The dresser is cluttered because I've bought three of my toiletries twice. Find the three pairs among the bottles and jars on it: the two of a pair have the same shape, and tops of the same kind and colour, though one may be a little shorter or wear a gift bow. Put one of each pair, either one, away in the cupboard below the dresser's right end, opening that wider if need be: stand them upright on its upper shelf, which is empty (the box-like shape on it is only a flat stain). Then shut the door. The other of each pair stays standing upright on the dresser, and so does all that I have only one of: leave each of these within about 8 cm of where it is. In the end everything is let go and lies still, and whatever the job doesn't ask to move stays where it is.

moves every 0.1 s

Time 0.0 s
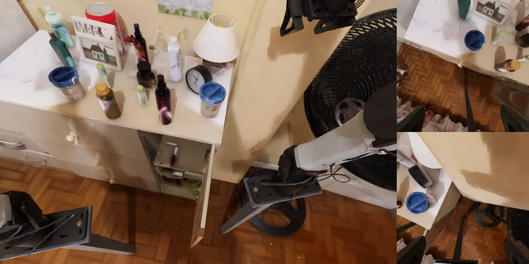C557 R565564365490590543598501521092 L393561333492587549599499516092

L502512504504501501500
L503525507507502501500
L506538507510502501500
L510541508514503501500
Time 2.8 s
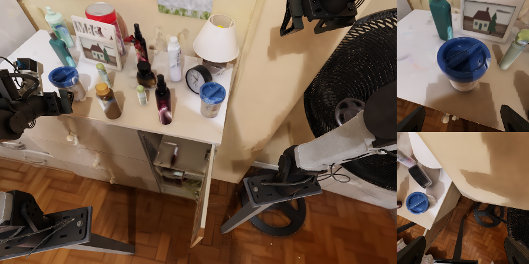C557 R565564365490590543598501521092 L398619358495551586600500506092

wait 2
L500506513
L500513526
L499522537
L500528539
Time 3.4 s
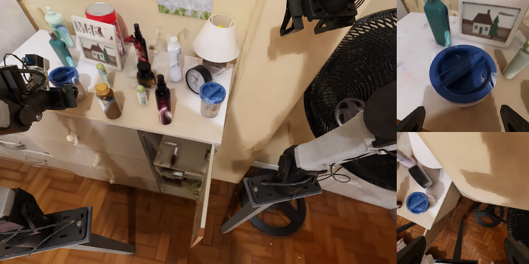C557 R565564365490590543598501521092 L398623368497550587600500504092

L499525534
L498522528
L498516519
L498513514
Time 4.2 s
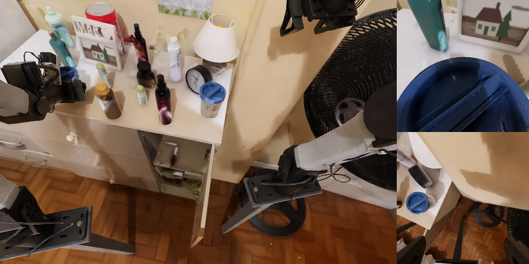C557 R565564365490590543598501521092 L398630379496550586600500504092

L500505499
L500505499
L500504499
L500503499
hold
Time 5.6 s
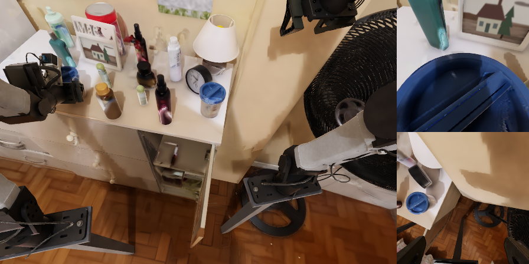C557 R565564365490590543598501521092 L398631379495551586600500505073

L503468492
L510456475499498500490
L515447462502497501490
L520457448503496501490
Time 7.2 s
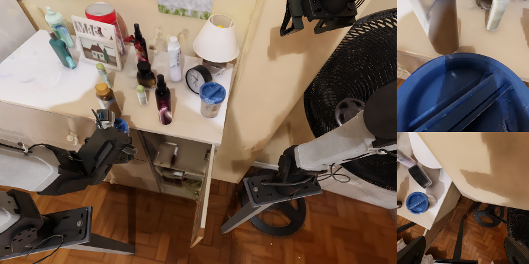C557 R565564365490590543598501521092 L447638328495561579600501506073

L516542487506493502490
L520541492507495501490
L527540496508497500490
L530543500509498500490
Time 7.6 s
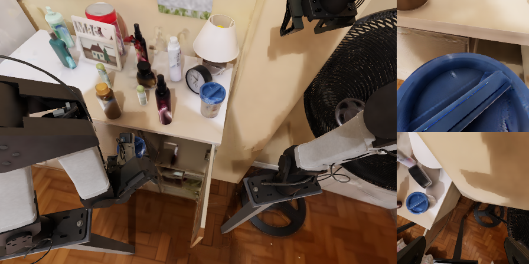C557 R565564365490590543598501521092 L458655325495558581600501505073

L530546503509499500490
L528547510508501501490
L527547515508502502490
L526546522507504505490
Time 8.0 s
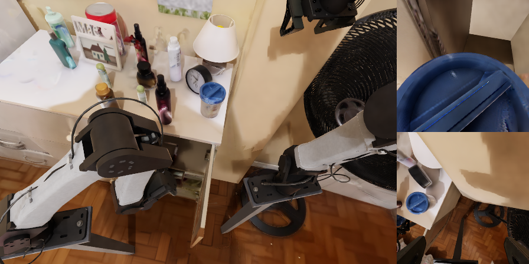C557 R565564365490590543598501521092 L471673328501552586600495502073

L525546526506506507490
L525543534505507508490
L522542541503508509490
L523537547501509509490
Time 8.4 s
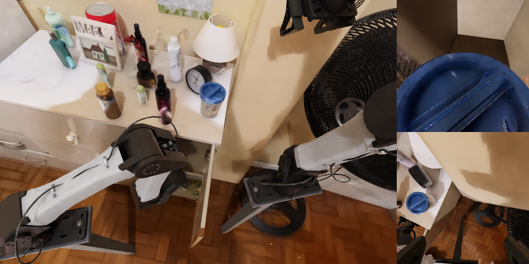C557 R565564365490590543598501521092 L482688339506546589600495496073

L526534549500510508490
L530531551499511507490
L531531551498512507490
L530532551497511507490
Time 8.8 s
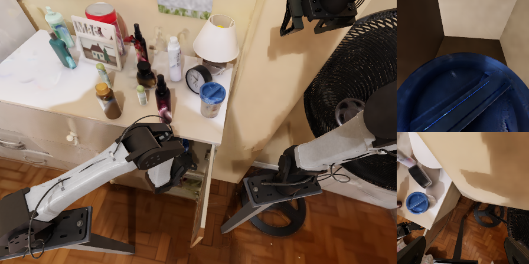C557 R565564365490590543598501521092 L493698357511545588599497489073

L530533551497511506490
L528534547496509505490
L525536542496508504490
L516533529497506503490
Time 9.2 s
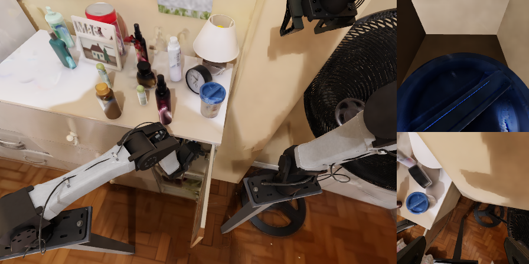C557 R565564365490590543598501521092 L503709373516549586598500482073

L508530518497505502490
L500524508498503503490
L497519504498502503490
L497510504
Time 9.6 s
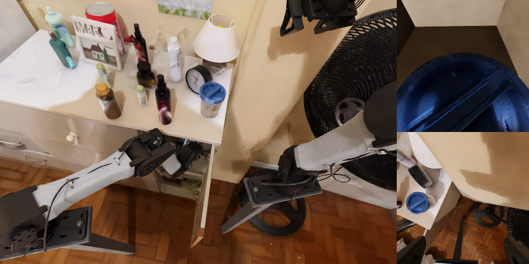C557 R565564365490590543598501521092 L505717375518551584598500480073

L497504504
L496504503
L495504503
L495504503
L495504503
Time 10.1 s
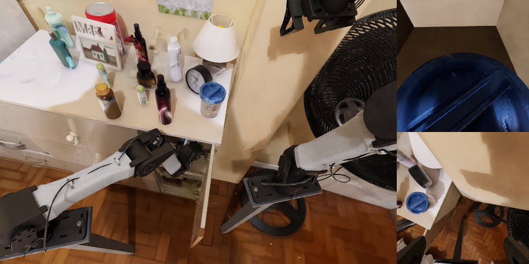C557 R565564365490590543598501521092 L505717375518551584598500479073

L495504503
L495504502
L496503500
L497503499
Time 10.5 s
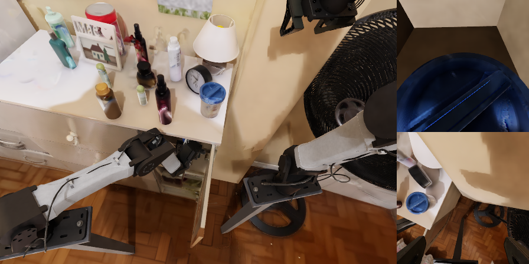C557 R565564365490590543598501521092 L505717376518551584598501479073

L497503498
L497503498
L497503498
L497503498
L497503498
L497503498
L497503498
L497503498
L497503499500500501519
L497503499500500501519
L497503499500500501516
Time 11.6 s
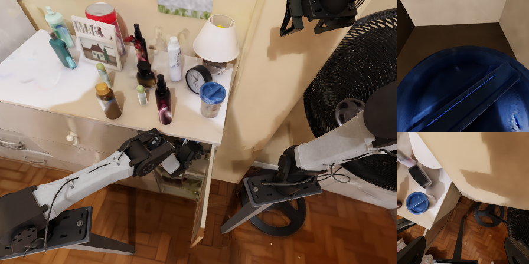C557 R565564365490590543598501521092 L503719375517552584598503479091

L502498500
L506493502
L507492502
L506492502
L506493502
L506493502
L505493503
L504493503
L504493504
L503494503
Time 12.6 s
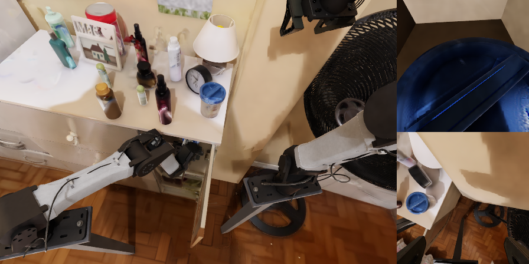C557 R565564365490590543598501521092 L503720375517552584598503479091

L503494503
L503494503
L503494503
L503495503
L503495503
L503495503
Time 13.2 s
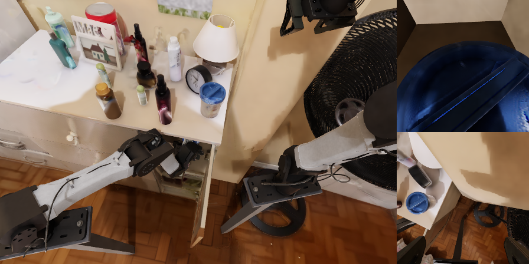C557 R565564365490590543598501521092 L503719376517552584598503479091

L502497502
L501498501
hold
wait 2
L497493486
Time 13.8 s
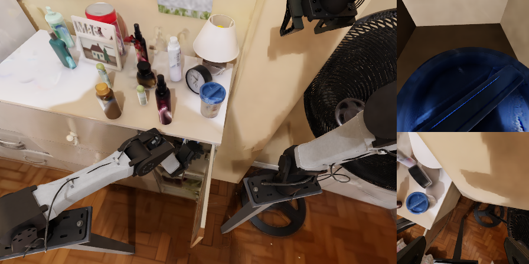C557 R565564365490590543598501521092 L503718376517551584598502479091

L494485473
L491478457500501500500
L489475448
L483474444500503500500
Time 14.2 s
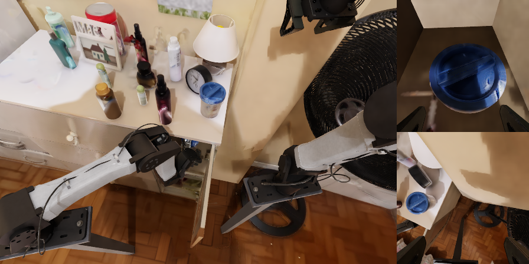C557 R565564365490590543598501521092 L500709362520550585597501477091

L478475444500503501500
L477472447500503502500
L479468449501504502500
L483460453502504500500
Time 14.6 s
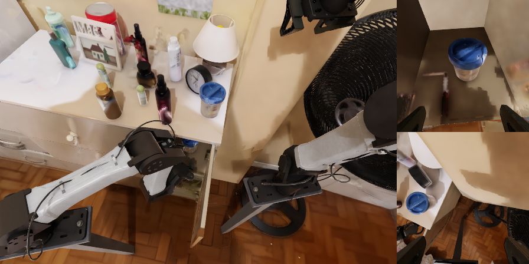C557 R565564365490590543598501521092 L493697344524549584596501472091

L484457456501504500500
L485453462500504501495
L486449468500504501495
L488444478500504501492
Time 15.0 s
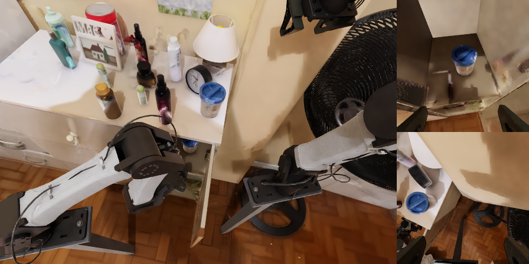C557 R565564365490590543598501521092 L489678331529548583594501466085

L489441484499505501494
L489440489498506501492
L490442490497508502495
L488445491497511503500
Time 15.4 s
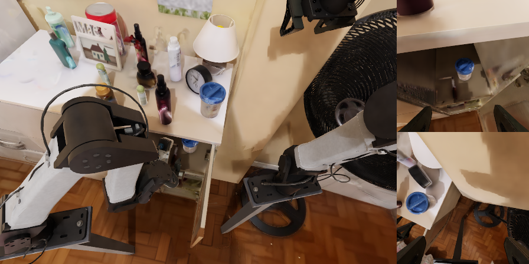C557 R565564365490590543598501521092 L484655327533548581593500463076

L487446494498512502500
L485450497498513503500
L487453498498514503500
L489454502499515503500
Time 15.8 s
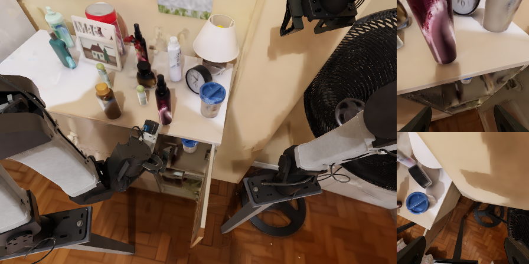C557 R565564365490590543598501521092 L478634328538549578590500456076

L491453505499516502500
L491452509499517503500
L493449511499519502500
L499441516501521500500
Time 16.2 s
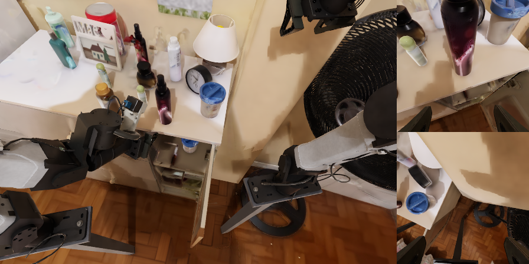C557 R565564365490590543598501521092 L468619332542553573586501450076

L503433520502522498500
L505439517503522498500
L507446514503521498500
L510467506502517499500
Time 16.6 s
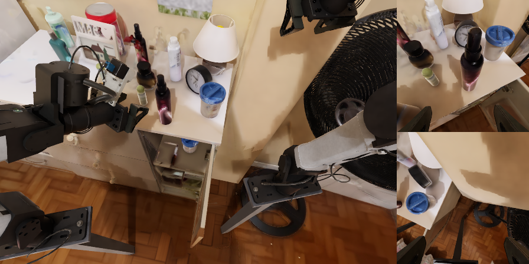C557 R565564365490590543598501521092 L465601338551552568580500440076

L513481501501513499500
L512492498500510500500
L509495500500507500500
L508493503501506500500
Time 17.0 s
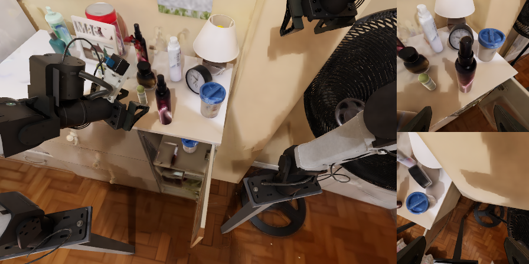C557 R565564365490590543598501521092 L467599338556552565576500435076

L507493503501505500500
L505496503500504500500
L503502501
L501505500
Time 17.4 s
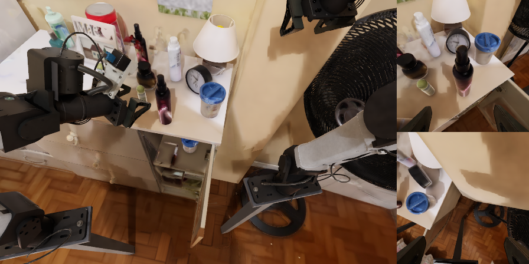C557 R565564365490590543598501521092 L468597338559551563573500432076

L501503500
hold
hold
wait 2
L508506510
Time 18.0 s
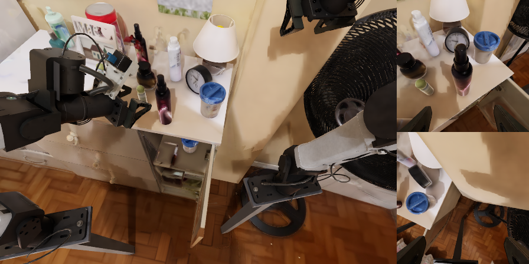C557 R565564365490590543598501521092 L469598339559551563573500431076

L516512520
L524520527
L526524529
L524522524
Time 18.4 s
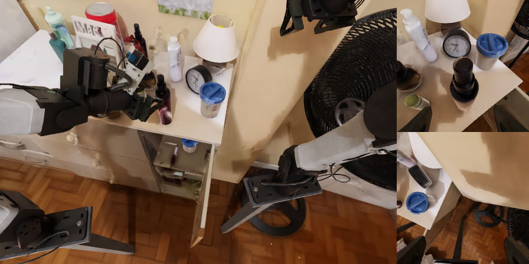C557 R565564365490590543598501521092 L476604348560551562572500430076

L519518520
L514512515
L511508512
L507504506
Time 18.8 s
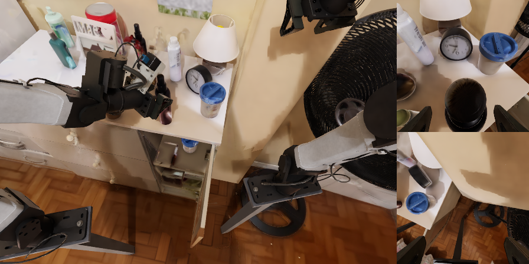C557 R565564365490590543598501521092 L480609353559552562572500430076

L504502502
L502500501
hold
hold
hold
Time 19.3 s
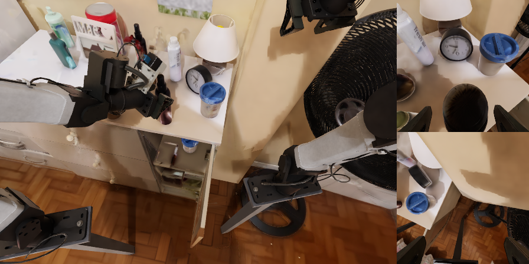C557 R565564365490590543598501521092 L481609354559552562572500431076

hold
hold
hold
hold
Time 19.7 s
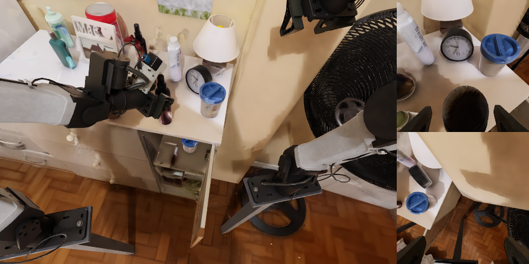C557 R565564365490590543598501521092 L481609354558551563573500432076

hold
L500501499500500500460
L500501499500500500460
L500501499500500500460
